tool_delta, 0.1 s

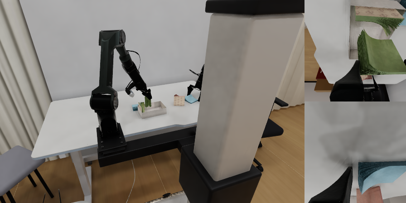R 303 620 1190, -39 87 -30, 60 0 -80, 99. L -41 503 1006, 42 88 20, -41 -1 91, 73. Camera 638, -1 48 88, 100 2 0

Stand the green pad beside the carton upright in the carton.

R501499502500500499501 L522496528500502500460
